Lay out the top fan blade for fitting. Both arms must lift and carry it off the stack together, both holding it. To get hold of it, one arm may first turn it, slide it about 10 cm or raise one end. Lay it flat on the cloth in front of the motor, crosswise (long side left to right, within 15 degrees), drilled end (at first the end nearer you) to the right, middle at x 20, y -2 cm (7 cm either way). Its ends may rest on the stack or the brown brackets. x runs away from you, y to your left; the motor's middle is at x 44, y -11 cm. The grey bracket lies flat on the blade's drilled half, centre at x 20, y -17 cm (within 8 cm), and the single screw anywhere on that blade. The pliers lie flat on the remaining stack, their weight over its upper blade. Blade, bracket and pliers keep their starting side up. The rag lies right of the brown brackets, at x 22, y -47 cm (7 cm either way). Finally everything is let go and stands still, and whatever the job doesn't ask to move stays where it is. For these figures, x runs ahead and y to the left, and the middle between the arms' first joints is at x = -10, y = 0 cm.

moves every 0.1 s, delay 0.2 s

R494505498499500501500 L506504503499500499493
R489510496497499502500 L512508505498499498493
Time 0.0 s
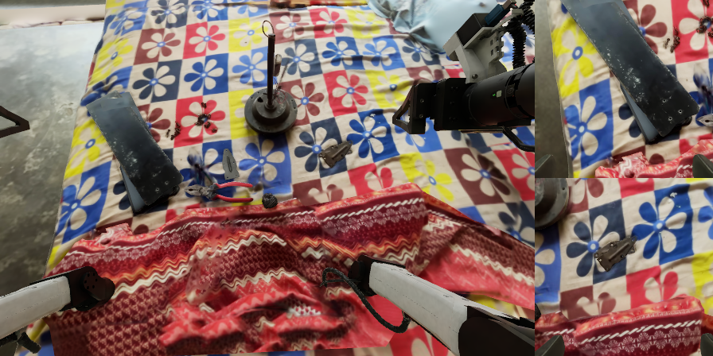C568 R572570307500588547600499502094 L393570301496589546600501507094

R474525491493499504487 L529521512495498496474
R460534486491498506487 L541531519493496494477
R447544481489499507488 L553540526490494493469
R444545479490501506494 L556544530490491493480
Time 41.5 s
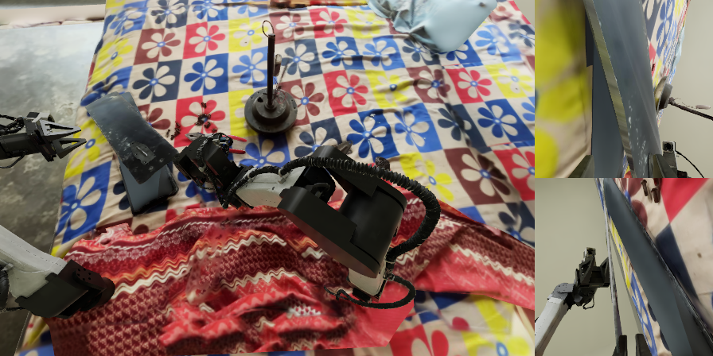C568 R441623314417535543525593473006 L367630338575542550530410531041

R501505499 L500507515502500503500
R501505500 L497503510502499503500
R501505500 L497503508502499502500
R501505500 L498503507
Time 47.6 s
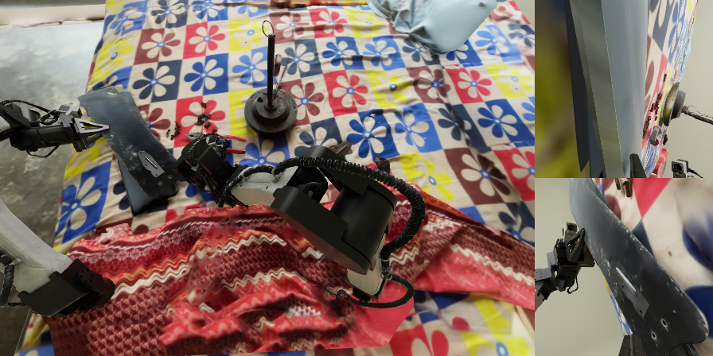C568 R440629312419544539536590473000 L375638349575545549535411528010

R496488505499503507500 L502501498
R497491504499502505500 L502502498
R498494502 L501503498
R499496502 L501503498
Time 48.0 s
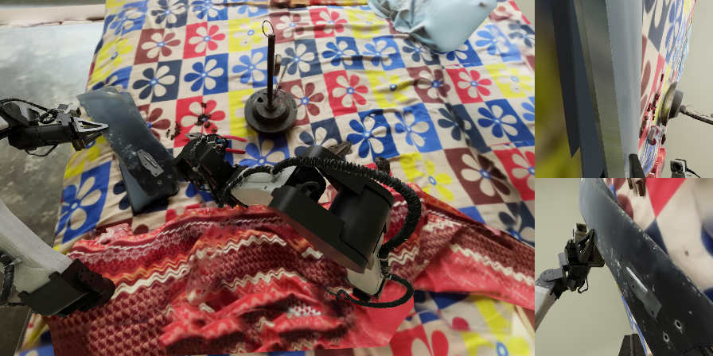C568 R439627313417539540530591472000 L375637350575544549535410527008

R500498501 L501503498
L501503498
L501503498
L501503498
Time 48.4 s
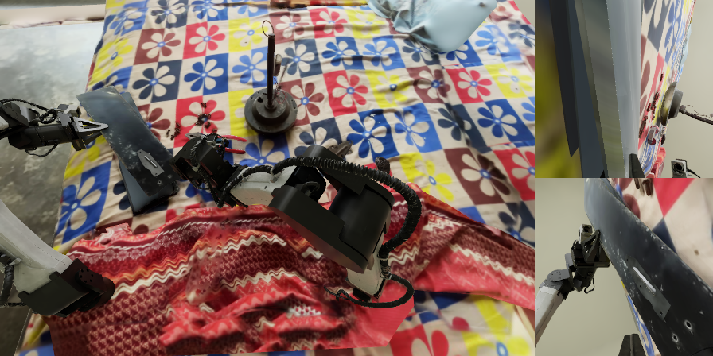C568 R438626313417538541527592471000 L375637350575544549535410527008

L501503498
L501503498
L501503498
L501503498
R505502494501501497514 L501503498500500501514
R511503488502501494511 L502503498501501502500
R519505479503502491526 L502502499505501503500
R527506470503502488517 L501497503509502503494
R525499467504501488521 L500494505513503505494
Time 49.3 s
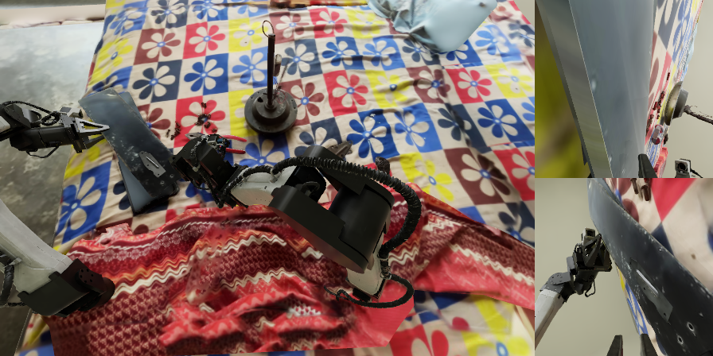C568 R440627313419539543528591471016 L375640348575547547536412531021

R521494470505500489512 L498495506515503507500
R516494481505500492506 L498494507516503508500
R513500488503500493500 L497495507515503509500
R511502492502499494500 L497495508513503509500
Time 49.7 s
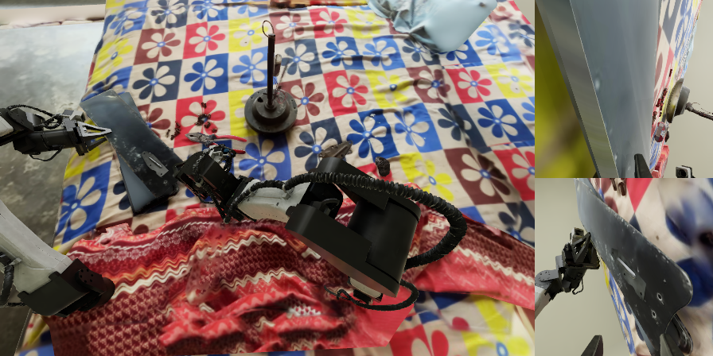C568 R445627305423545546536589473040 L376641347576544548535410527015

R509502492501499495500 L497495508511503509500
R508501491501498496500 L497495508510502509500
R508500491501498496500 L497495508509502509500
R505499492501498497500 L496495508509502509500
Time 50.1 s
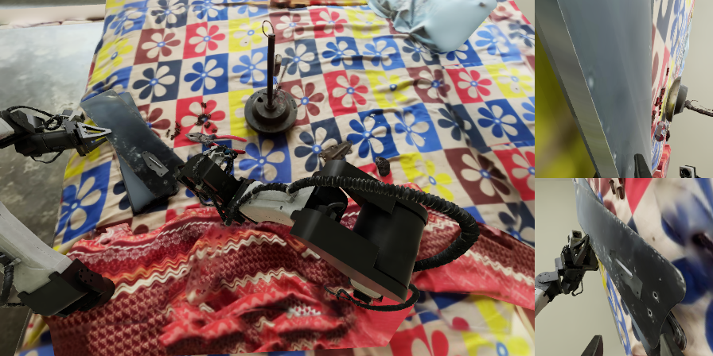C568 R446628305425546547537589473040 L376641347576543549536410524015

R502497495 L496495507509502509500
R501498497 L495495507508501508500
R501501499 L495495507507501507500
L496494507506500506500
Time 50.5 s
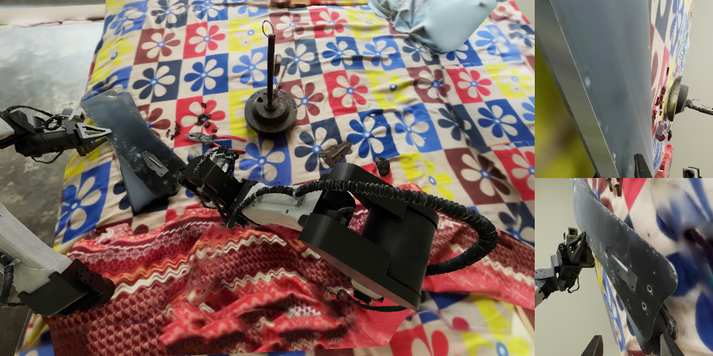C568 R448628303425548546540588474040 L376641347575543550537410521015

L496495506505500505500
L497495505504500503500
L497496504
L499496503
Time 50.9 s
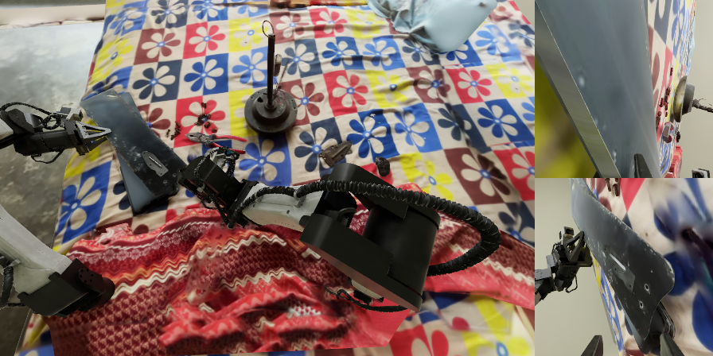C568 R448628303425548546541588474040 L375640347573545551542411518015

L499496503
L499496502
L499496502
L499496502
L499496502
L500496501
L501496501
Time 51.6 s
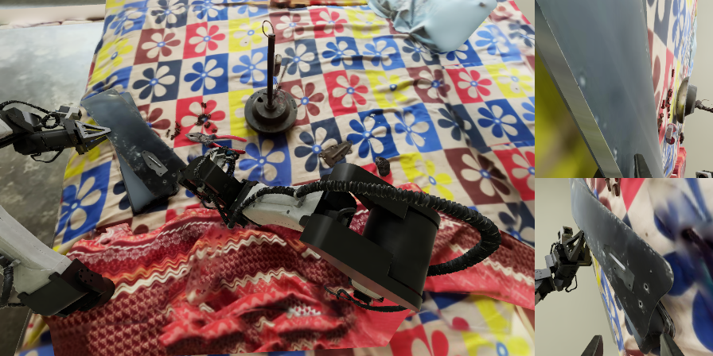C568 R448628303425548546541588474040 L375640348573546551544412517015

L502497500
L502497500
L502498500
L503498500
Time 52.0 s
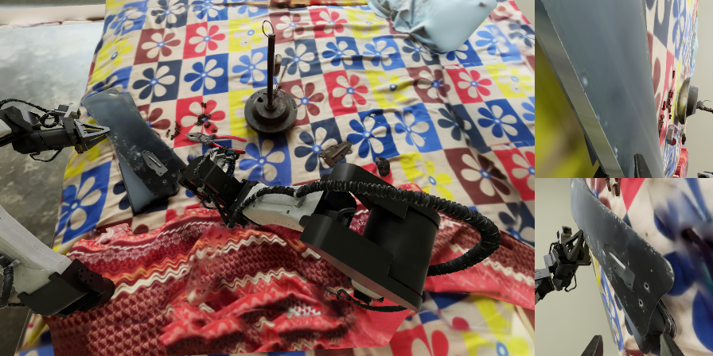C568 R448628303425548546541588474040 L374640348572546551545412517015

L502498500
L502498500
L502499500
L501499499
L501500499
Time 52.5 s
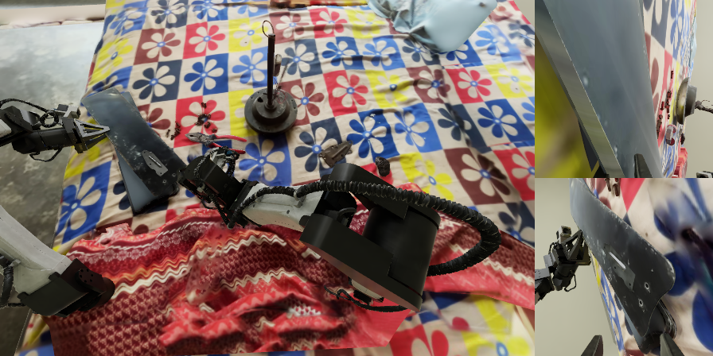C568 R448628303425548546541588474040 L374640349573545552544412516015

hold
hold
hold
hold
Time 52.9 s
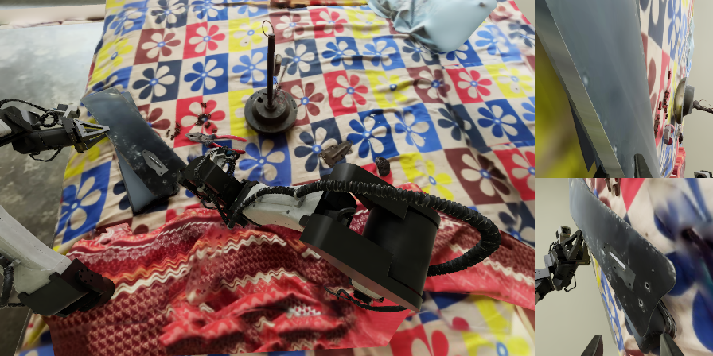C568 R448628303425548546541588474040 L375639349573544552543411515015

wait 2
R499507502500501501500 L501503499
R499515505 L501505499
R498527509501502502500 L500505499
R498541512501503501500 L500506499
R499544510500503500500 L500507499
R499535508 L501508499
R499518507501502502500 L501507499
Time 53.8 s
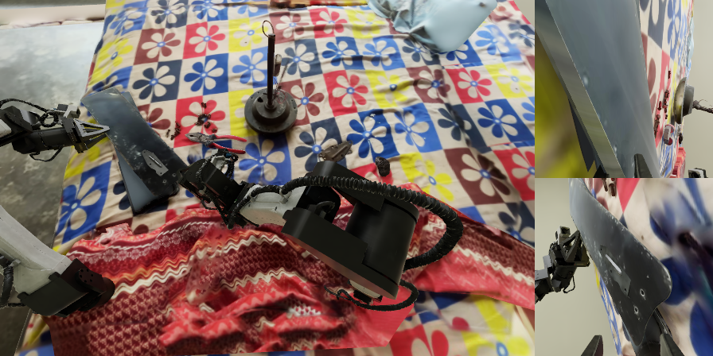C568 R447634304425547546539588475040 L375639349573544552543411515015

R500509507501502502500 L501508499
R501507507 L501508499
R502509506 L500508499
R503511505 L501507499
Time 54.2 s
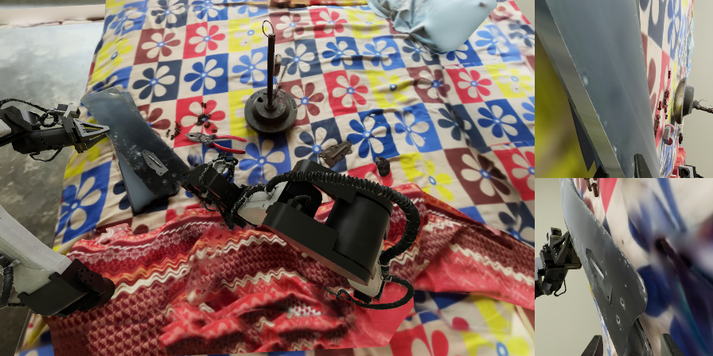C568 R446638305424545547538589476040 L375639349573544552543411515015

R503511505 L501507498
R503510505 L501506498
R503507504 L501504498
R501502503 L501503499
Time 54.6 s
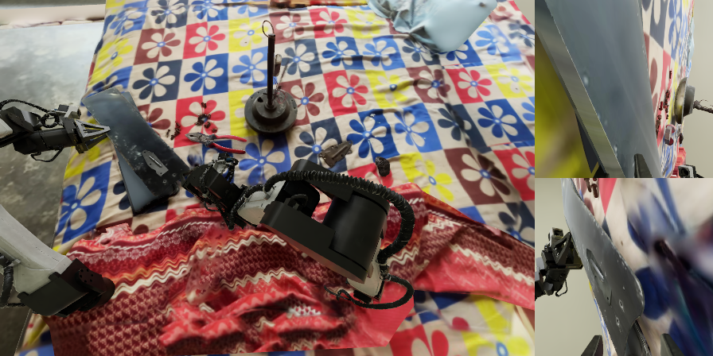C568 R446639305424545547538589476040 L375640349573544552543411515015

L501503499
L500503499
L500502499
L500502499
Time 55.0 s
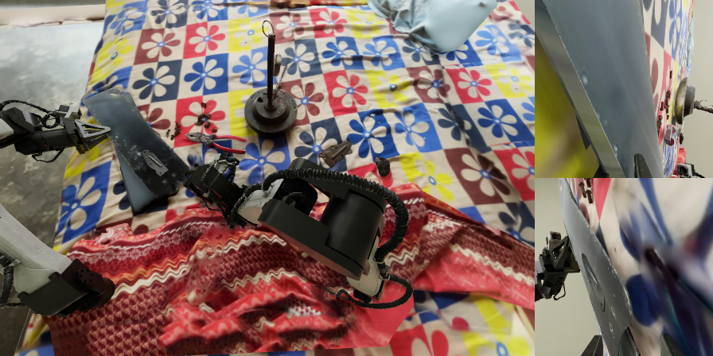C568 R447640306425546548539589475040 L375640349573544552543411515015

L500502499
L500502499
L500502499
L500502499
L500502499
L501502499
L500502499
R495501503
R490501506 L500502499
R486501508
R485500509
R488502508
R490504507498500497500
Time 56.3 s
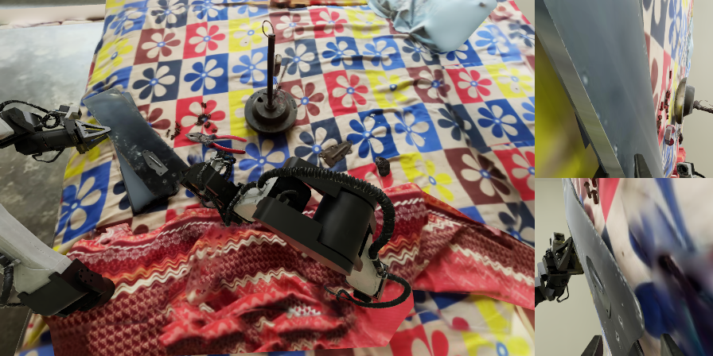C568 R443640308424544548537590476040 L375640349573544552543411515015

R494502505
R497501503
L500501499
L500500499
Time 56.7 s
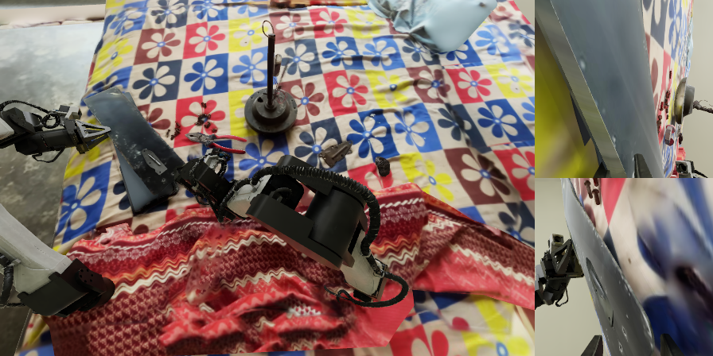C568 R440640310425545548538589475040 L375640349573544552542411515015

R500502500500500499488 L501499500499500501494
R501503499500500500488 L501498500499500501494
R501501499500500500484 L502497501499500500493
R500498499501500501490 L502496501500500500493
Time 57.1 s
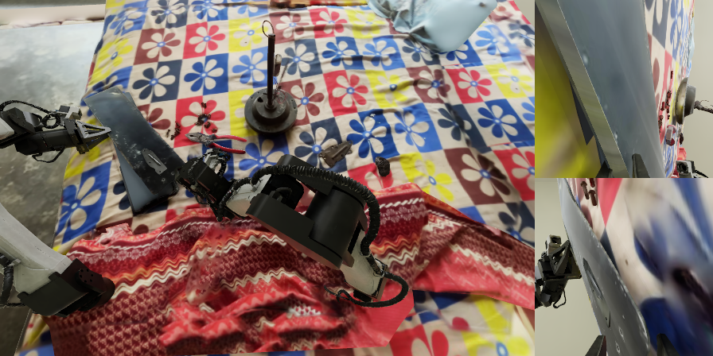C568 R440641310426547548539588474032 L375641349573544552543411516012

R500496500501500502489 L502496501501501501495
R499494500502500503494 L502497501502502503494
R499493500502500503492 L502498501503502504504
R498492501503500503495 L502498501503502504500
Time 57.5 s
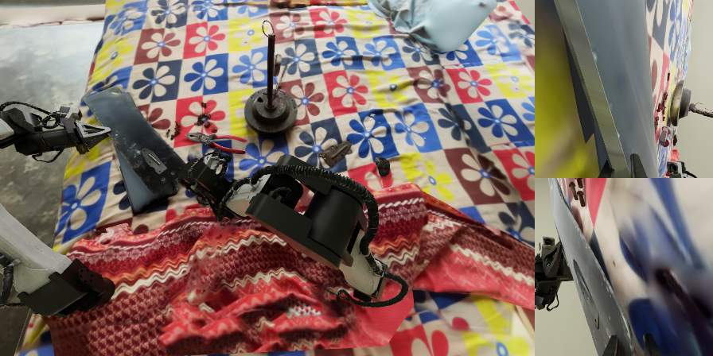C568 R441643310427549547541587472016 L375640349573543552539410519010

R498492501503500503500 L502498501503502504500
R498492501503500503500 L502498501503502504500
R498492501503500503500 L502498501503502504500
R498492501503500503506 L501498501502502504500
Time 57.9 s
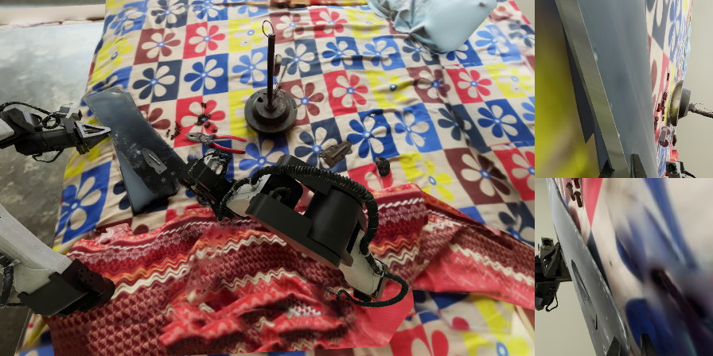C568 R441643309427550547541587472013 L375640349574543552539410519010

R497492501503500503500 L501497501502502504500
R497492501503500502500 L501497502502502504500
R497492502502500502500 L500497501502502504500
R497492503 L500497502502502504500
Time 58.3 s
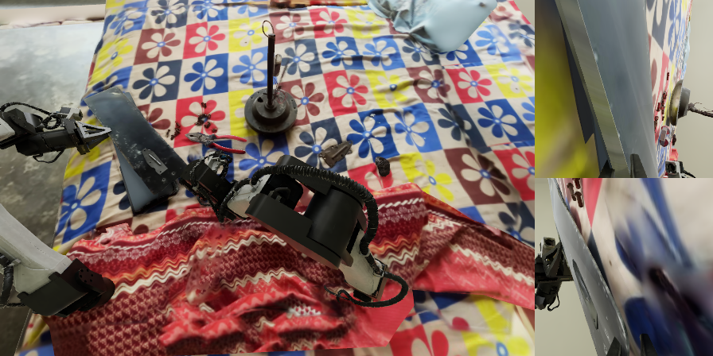C568 R441643309426549547540587472012 L375640349574543552539410519010

R497492503 L500497501502502504500
R497493502 L500497501502502504500
R497493502 L500497501502501503500
R497493502 L500497502501501503500
R497493502 L500497502
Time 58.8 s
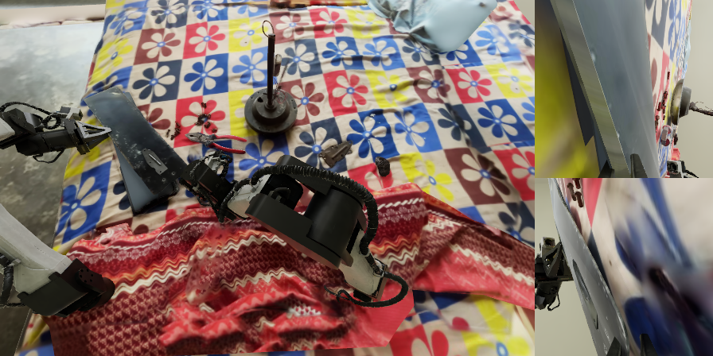C568 R441643309426549547540587472012 L375640348574543552540410518010

R497489503502500502490 L500494501
R497485503502500503490 L501491501
R497479503502500504490 L501487501500500500500
R496474502503500506490 L502484501
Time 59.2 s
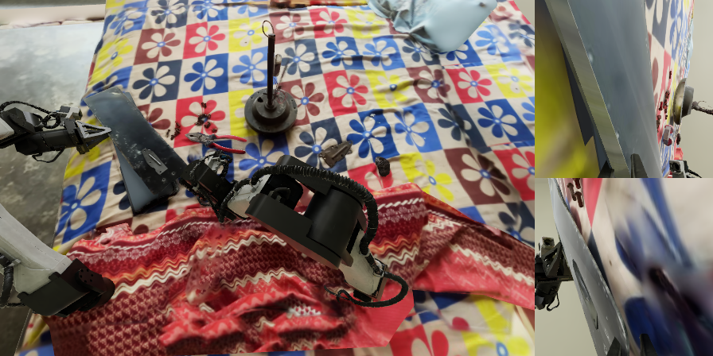C568 R441643309426549547540587472012 L375640348573544552542411517011

R497470501503500507490 L503483501
R498466501504500509490 L503481500499499497500
R498462501504500511490 L504481500498499496500
R498459501505500512490 L503481500498498495500
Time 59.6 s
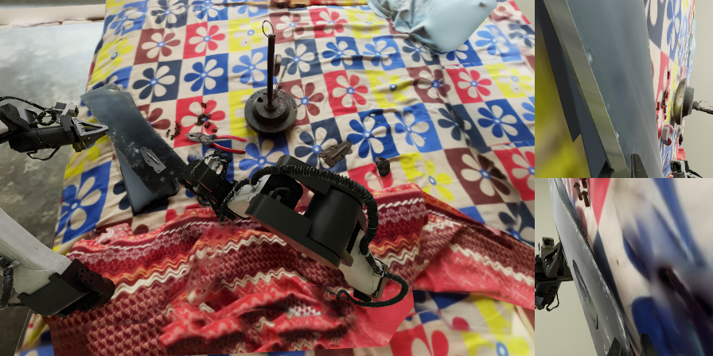C568 R441642310425546548538589473012 L375637349572546552544412516011

R498456500505500512490 L503481499498498494500
R498454500506500513490 L502481499497498493500
R498453501506500513490 L502482499497498493500
R498454501506500513490 L502483500497498493500
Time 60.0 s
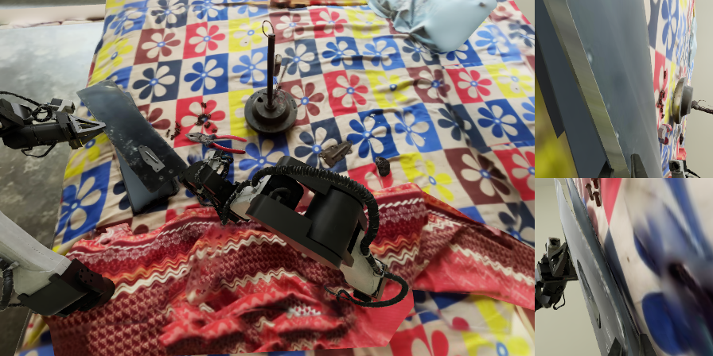C568 R441640309423541549531591473011 L375634349572547552545412516011

R498459500506499510491 L502486499498498494500
R498462500505499508491 L502488499498498494500
R497464500505499507492 L502490499498498494500
R497465501505499506492 L502491500498498494500
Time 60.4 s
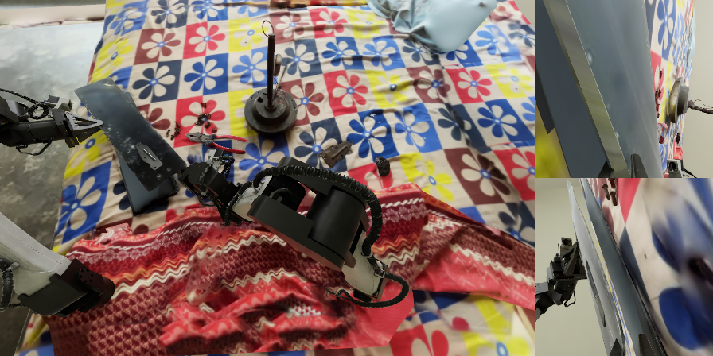C568 R441637309421535550525593474009 L375631349572547551545412517011

R497465501505499506492 L502492500498498494500
R497465500505499506492 L502492500498498494500
R497467500504499506492 L502493500498498494500
R496473501504498505492 L501495500498498495500
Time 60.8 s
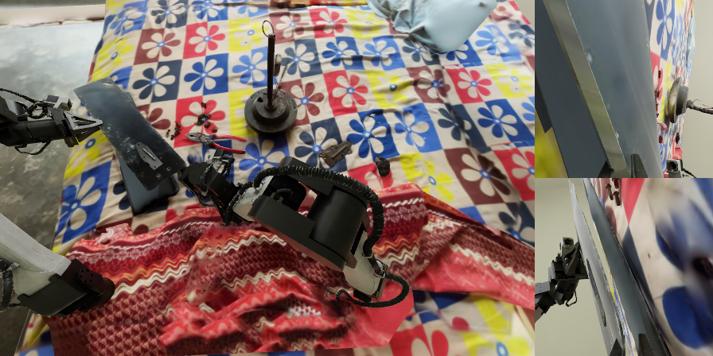C568 R441635310421534551524594475009 L375631349572546551544412517011

R495477500503498504492 L501497500499498496500
R495479500503498504492 L501498500499498496500
R495479500503498504492 L501498500499498496500
R495479500503498504493 L501498500499498496500
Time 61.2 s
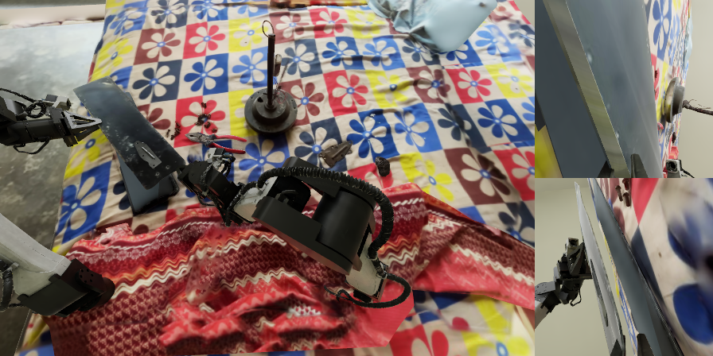C568 R441633310421533552523594476008 L375630349573545551543411517011

R495479500503498504493 L501498500498498496500
R495479500503498504493 L501499500498498496500
R495479500503498504493 L501499500498498496500
R495479500503498504493 L501498500499498496500
R495479500503498504493 L501499500499498496500
R495480500503498504493 L501499500499498496500
R495480500503498504493 L501499500498498496500
R500500500500500500493 L500500500500500500500
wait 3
R507499501500498500493 L506500496500498500500
R514499502500496500493 L513500491500496500500
R528498503500492500493 L524500484500493499500
R537496506500489499493 L532499481500491499500
R546495509501488499493 L540499480501490498500
R550495511502487498493 L546498482502490498500
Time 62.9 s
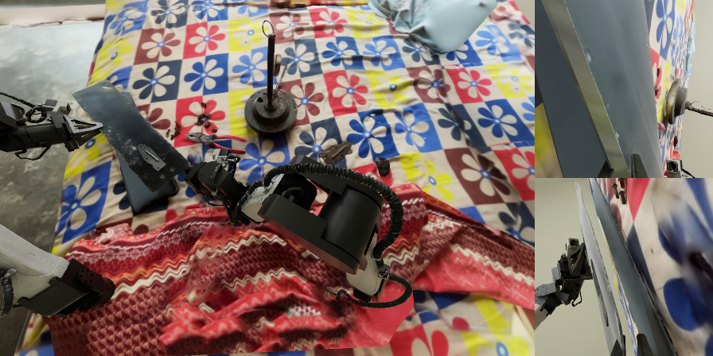C568 R446634308418532547523594475008 L378630344569548554544413521011

R554495511503487498493 L551498481503490497500
R555495511503486499493 L553497479504489496500
R557495510503486499493 L556496476504489495504
R558494509504485499493 L558495475505489495500
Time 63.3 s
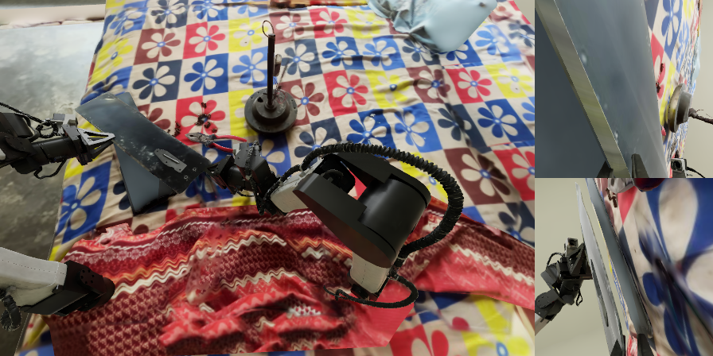C568 R463633310412533533526594477008 L390630334560551562543414529012

R557493506503484498493 L560494474506490495500
R555496501503482497493 L561492474506491494500
R551499496502482497494 L559492474506492494504
R548502493500482497494 L557492474505493494500
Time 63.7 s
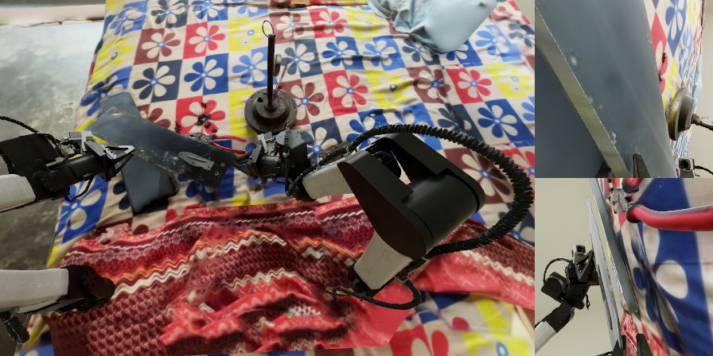C568 R483630315408531523527594481007 L406631324548552570539416536014

R542503492499482497494 L553494475504494493500
R539503492498482497494 L550494475504494493500
R534504490497484497494 L546496477503495492500
R531506485495485496494 L543499477501497492500
